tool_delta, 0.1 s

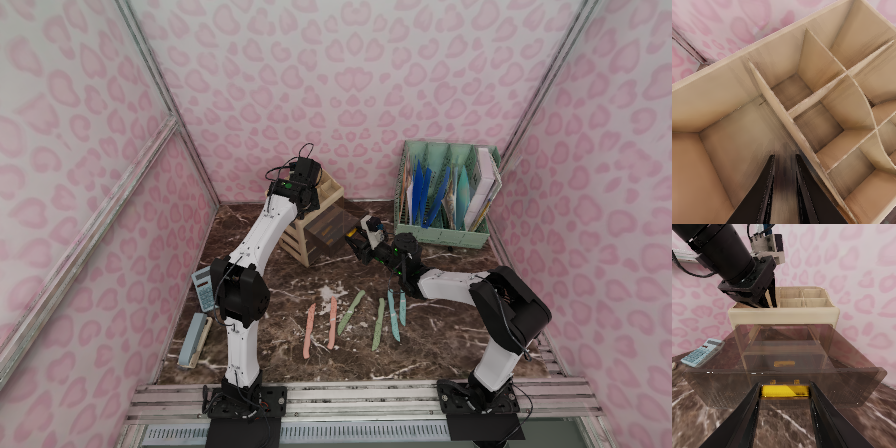R 45 676 523, -74 6 67, 67 1 74, 49. L -119 640 621, -12 76 63, 98 -1 21, 23. Camera 884, -1 77 64, 100 1 0

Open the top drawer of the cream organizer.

R501498493501499500456 L488496509502494502501
